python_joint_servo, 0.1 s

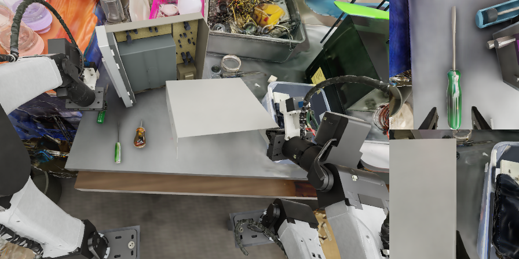R joints -19 36 26 -37 -20 -12, 224 -245 127, 72 12 -68, 7 -99 -10, 1. L joints 4 109 74 -39 2 8, 404 251 44, 26 -2 -96, -8 -100 0, 43. Camera 32 13 585, 43 -11 -89, -12 -99 6
right.servo_j([-0.337, 0.622, 0.453, -0.641, -0.357, -0.216])
right.gripper.move(0.001)
left.servo_j([0.070, 1.909, 1.286, -0.683, 0.037, 0.142])
left.gripper.move(0.043)

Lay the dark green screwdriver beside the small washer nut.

right.gripper.move(0.000)
left.servo_j([0.072, 1.923, 1.246, -0.635, 0.040, 0.152])
